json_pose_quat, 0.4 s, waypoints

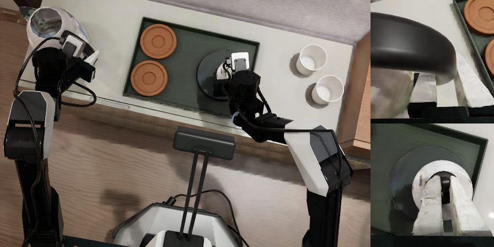R 480 -59 391, 74 17 -65, 23 -97 1, 12. L 465 325 404, 76 -31 -58, -36 -93 3, 21. Camera 129 13 1596, 16 3 -99, 17 -99 0
{"right": {"position": [0.480, -0.059, 0.391], "rotation": [0.043, -0.903, -0.109, -0.414], "gripper": 0.012}, "left": {"position": [0.465, 0.325, 0.404], "rotation": [0.095, 0.874, -0.155, 0.451], "gripper": 0.021}}

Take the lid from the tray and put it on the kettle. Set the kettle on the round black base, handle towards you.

{"right": {"position": [0.483, -0.114, 0.487], "rotation": [0.075, -0.892, -0.158, -0.416], "gripper": 0.000}, "left": {"position": [0.457, 0.284, 0.452], "rotation": [0.121, 0.856, -0.215, 0.454], "gripper": 0.000}}
